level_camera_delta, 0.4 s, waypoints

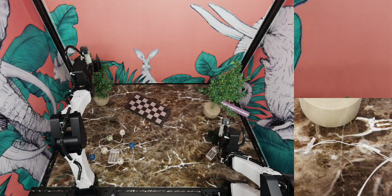R 397 807 418, 23 56 80, 97 -10 -21, 93. L -312 519 718, -13 -8 99, 99 9 14, 80. Camera 880, 0 77 64, 100 0 0

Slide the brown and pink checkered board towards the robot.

R500500500 L503527502492501499501
